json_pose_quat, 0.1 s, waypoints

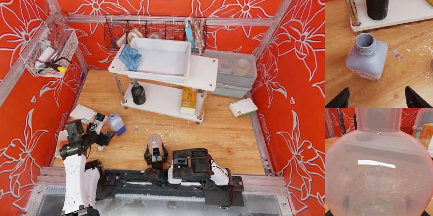R 159 35 52, 98 17 -6, 17 -99 1, 74. L 200 275 141, 69 -36 -62, -44 -90 3, 77. Camera -173 -21 932, 55 3 -84, 5 -100 0
{"right": {"position": [0.159, 0.035, 0.052], "rotation": [0.056, -0.727, -0.064, -0.682], "gripper": 0.074}, "left": {"position": [0.200, 0.275, 0.141], "rotation": [0.111, 0.878, -0.199, 0.420], "gripper": 0.077}}

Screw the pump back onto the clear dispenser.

{"right": {"rotation": [0.058, -0.731, -0.067, -0.677], "gripper": 0.033}, "left": {"position": [0.203, 0.266, 0.133], "rotation": [0.059, 0.905, -0.100, 0.410], "gripper": 0.068}}
